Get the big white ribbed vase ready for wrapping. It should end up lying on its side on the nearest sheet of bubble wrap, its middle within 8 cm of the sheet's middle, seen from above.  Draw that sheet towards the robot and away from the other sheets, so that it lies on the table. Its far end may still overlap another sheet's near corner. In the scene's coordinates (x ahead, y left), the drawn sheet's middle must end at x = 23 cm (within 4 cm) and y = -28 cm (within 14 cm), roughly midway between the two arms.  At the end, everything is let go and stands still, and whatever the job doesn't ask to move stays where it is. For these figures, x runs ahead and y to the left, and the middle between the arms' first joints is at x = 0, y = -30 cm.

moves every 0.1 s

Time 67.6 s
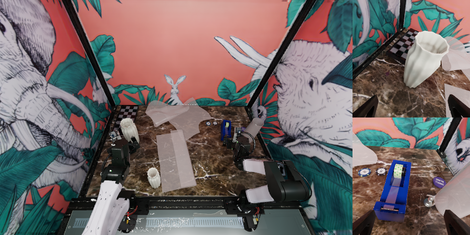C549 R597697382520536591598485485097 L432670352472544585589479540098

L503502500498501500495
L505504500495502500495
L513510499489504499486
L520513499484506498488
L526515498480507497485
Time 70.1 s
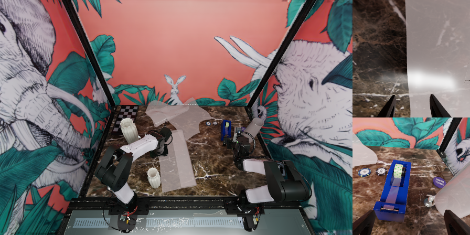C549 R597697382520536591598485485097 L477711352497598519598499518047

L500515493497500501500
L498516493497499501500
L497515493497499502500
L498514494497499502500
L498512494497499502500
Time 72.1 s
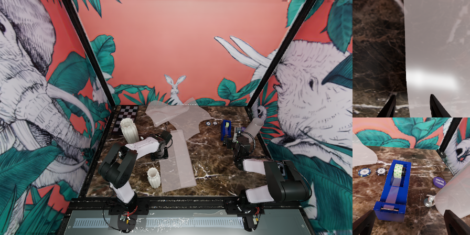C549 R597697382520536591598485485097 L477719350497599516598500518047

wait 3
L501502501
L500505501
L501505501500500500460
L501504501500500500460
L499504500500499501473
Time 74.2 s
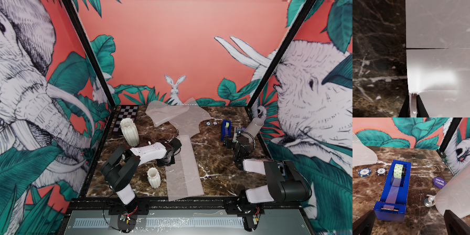C549 R597697382520536591598485485097 L486718340496599514599502517008

L501493499503497499537
L500492501503498499537
L500492503503498499527
L500491504503499499500
L500492504503499499500
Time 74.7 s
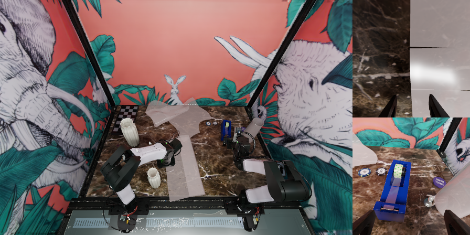C549 R597697382520536591598485485097 L486719339495599514598502519044

L501491504503500499500
L500492504503500499500
L500487503
L500483503
L500472502
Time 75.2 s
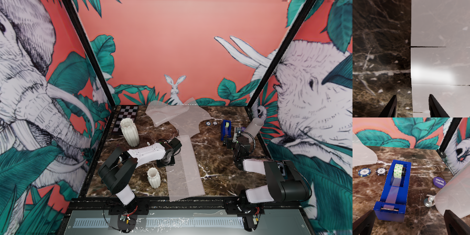C549 R597697382520536591598485485097 L486715339496599515598501519044

L501462503
L501463502
L499470500
L496485497
L496493497498500503500
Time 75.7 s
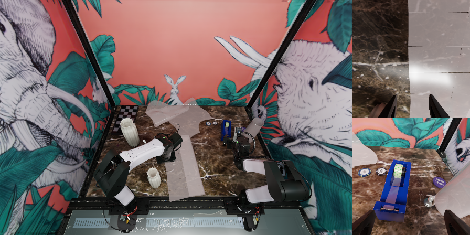C549 R597697382520536591598485485097 L487705340497599516598500519044

L498496499
L500496501
L501496503
L502496503
L502497503
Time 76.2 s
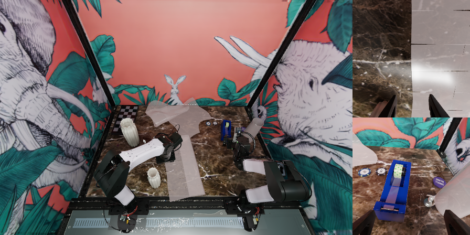C549 R597697382520536591598485485097 L486704340496599516598501519044

L501499502
hold
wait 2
L497500506502500500507
L493499513505501501507
L483497524510502501517
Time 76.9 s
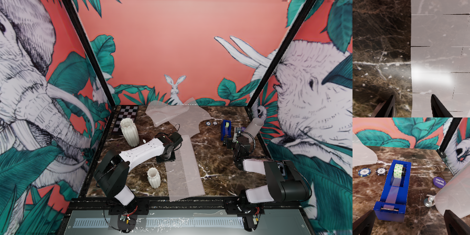C549 R597697382520536591598485485097 L486703341495598518598501519053

L476495533514503502513
L473494533515503502507
L469492530517504503509
L466491528518505503509
L466492525518505504506
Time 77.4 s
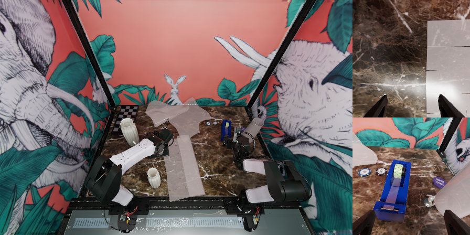C549 R597697382520536591598485485097 L474701351493594534598501518071

L464489524520504504508
L463488521521504504507
L466488518519503503500
L465485517521503503507
L464483516522503504507
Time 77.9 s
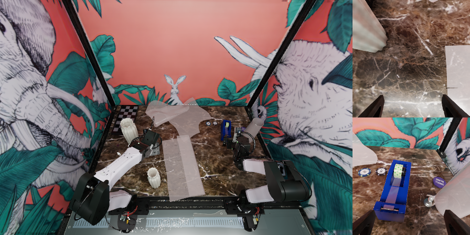C549 R597697382520536591598485485097 L459697355490584553598501518082

L467486512520502504500
L467482512522502504507
L467480512524503505507
L473483511520503504500
L476479511522505504506
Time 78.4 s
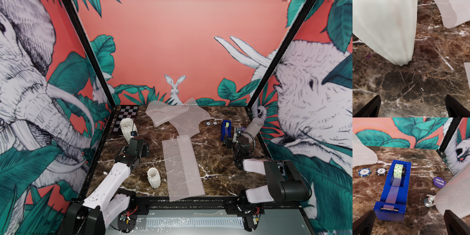C549 R597697382520536591598485485097 L444693356484569570598502521091

L480478513523506503506
L484482510520506503500
L487477513523507503500
L488473515526508504500
L487472516529508504500
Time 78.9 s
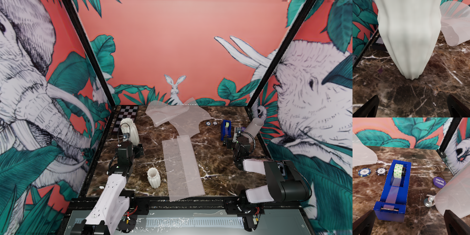C549 R597697382520536591598485485097 L434689357481552584598501521095

L491468517530509504500
L499467518527510504500
L503468516523510504500
L505472512518508504500
L505480508513507503500
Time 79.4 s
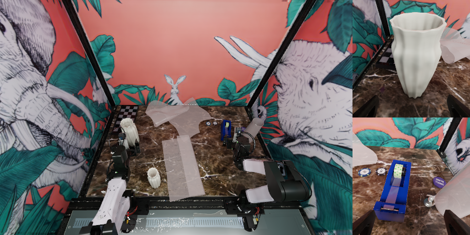C549 R597697382520536591598485485097 L432683361485533593599499516095

L504487505509505502500
L503491504507504502500
L503493503506503502500
L502494502505503502500
L502494502505503502500
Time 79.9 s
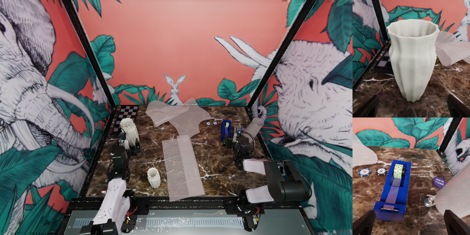C549 R597697382520536591598485485097 L432682361487529595599499514095

L501493502504502501500
L501494502503501501500
L501496501
hold
hold
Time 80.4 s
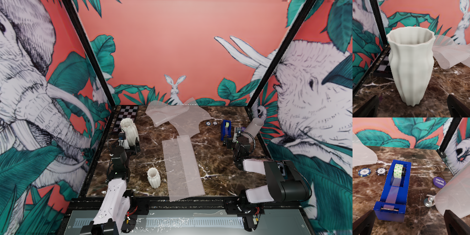C549 R597697382520536591598485485097 L432680362488525596599500512095

hold
L499501506
L497502512
L495500524
L495498533
L496487528505500500500
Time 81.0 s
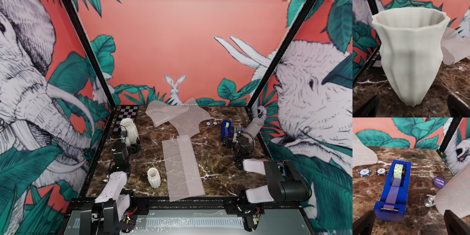C549 R597697382520536591598485485097 L432687368489533594599500512095

L495480528508500501500
L495476526509500501500
L495482527507500501500
L496485524505500500500
L497485520505500500500
